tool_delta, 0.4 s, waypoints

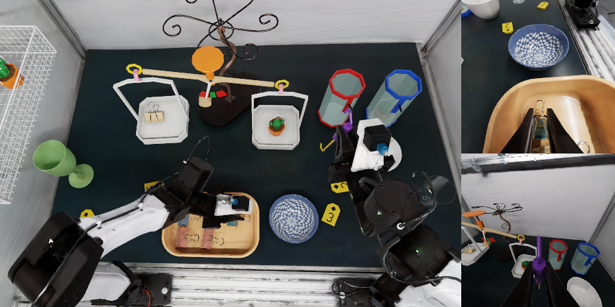R 184 556 275, -13 9 99, 99 0 13, 14. L -31 825 178, 75 66 -8, -11 1 -99, 18. Camera 876, -6 92 39, 100 7 0

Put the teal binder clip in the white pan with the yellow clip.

R500500500500500500486 L502500498500500500492
